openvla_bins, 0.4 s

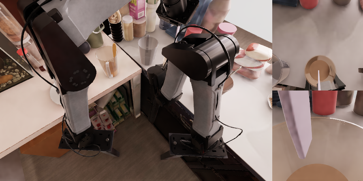R 174 -114 648, 48 -64 60, 88 40 -27, 78. L 149 -233 430, 43 1 90, 75 55 -36, 2. Camera 553, -2 -52 -86

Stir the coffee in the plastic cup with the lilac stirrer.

128 128 128 128 128 128 212 128 128 128 129 128 127 0
